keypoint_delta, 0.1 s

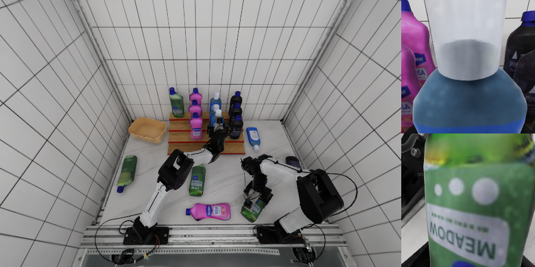R 276 833 258, 7 92 -38, -73 31 61, 73. L 95 695 666, 0 1 100, 100 0 0, 72. Camera 889, 0 76 64, 100 1 0

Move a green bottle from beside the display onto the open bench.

R503522501470524532486494520 L500500500485500500515500500
